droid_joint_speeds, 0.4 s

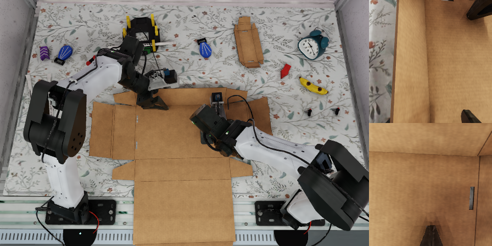R joints 48 95 48 -23 17 41, 260 -88 17, 45 4 -89, 7 -100 -1, 0. L joints -19 121 81 -44 44 66, 344 65 46, -14 -68 -72, -99 3 16, 55. Camera -6 11 867, 31 -1 -95, 1 -100 1

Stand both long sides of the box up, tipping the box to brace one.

[0.00, 0.00, 0.00, 0.00, 0.00, 0.00, 1.00, -0.04, -0.20, -0.33, 0.44, -0.11, -0.05, 0.72]
